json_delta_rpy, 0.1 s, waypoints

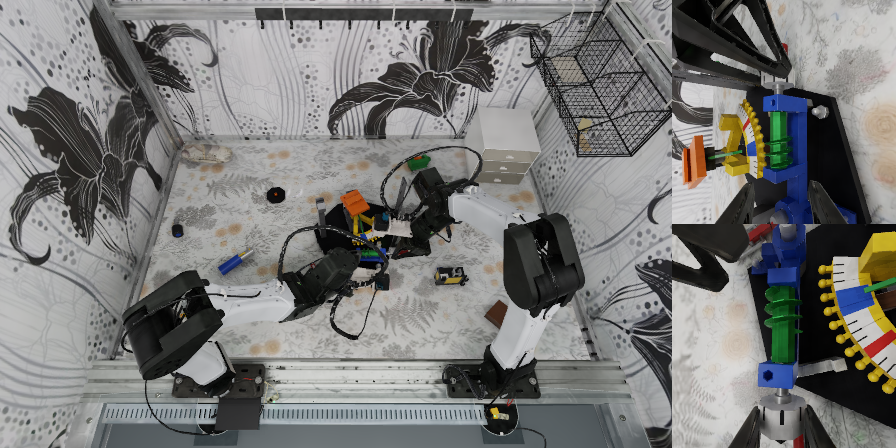R 294 -106 77, -13 52 -85, 99 -1 -16, 29. L 256 -5 96, 64 -49 -59, -67 1 -74, 36. Camera -125 39 903, 52 1 -86, 0 -100 -1

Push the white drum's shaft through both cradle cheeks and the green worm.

{"right": {"position": {"x": 0.4, "y": 13.3, "z": 0.0}, "rotation": {"roll": 0.1, "pitch": -0.2, "yaw": -0.6}, "grip": 0.00}, "left": {"position": {"x": 0.0, "y": -0.9, "z": 0.6}, "rotation": {"roll": -0.2, "pitch": 0.1, "yaw": 0.1}, "grip": 0.40}}
